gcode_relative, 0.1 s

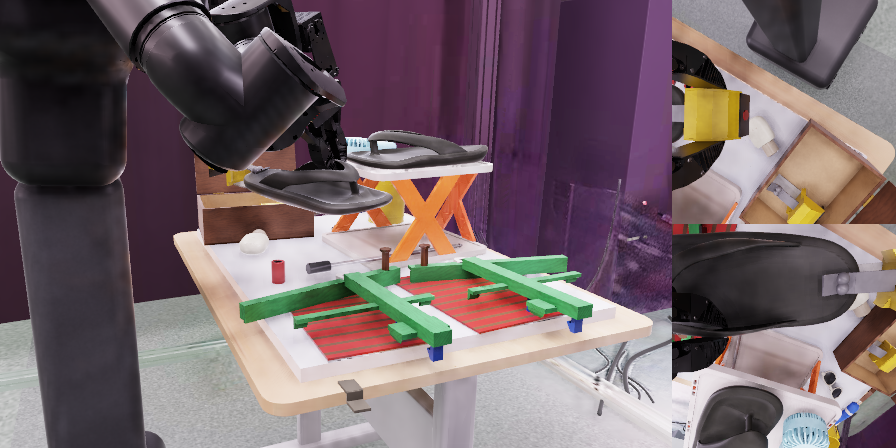R 369 -53 192, 39 28 -88, 79 39 47, 9. L 231 112 187, 9 0 -100, 86 50 8, 54. Camera 0 -954 336, 37 90 -24, 92 -38 0

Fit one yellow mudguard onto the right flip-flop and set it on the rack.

T1 G91 G1 X0.0 Y0.0 Z0.0 A0.0 B0.0 C0.0 S0.0
T2 G91 G1 X2.7 Y-4.0 Z-0.4 A0.0 B0.0 C0.0 S13.4
